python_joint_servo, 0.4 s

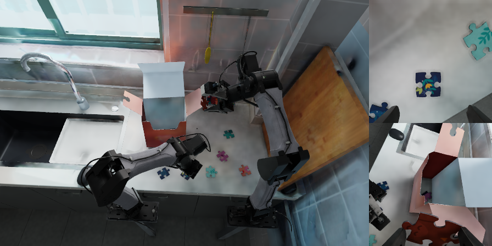R joints 16 103 124 -84 -46 -78, 325 -27 350, 9 78 -62, 95 11 29, 59. L joints -53 82 54 -48 0 -20, 175 26 79, 14 -17 -98, -55 -83 7, 74. Camera -171 42 967, 54 1 -84, 5 -100 2
right.servo_j([0.279, 1.789, 2.156, -1.470, -0.800, -1.353])
right.gripper.move(0.059)
left.servo_j([-0.926, 1.435, 0.942, -0.841, 0.007, -0.345])
left.gripper.move(0.074)

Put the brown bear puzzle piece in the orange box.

right.servo_j([0.515, 2.087, 2.469, -1.388, -0.776, -1.683])
right.gripper.move(0.052)
left.servo_j([-0.925, 1.441, 0.935, -0.838, 0.008, -0.343])
left.gripper.move(0.075)
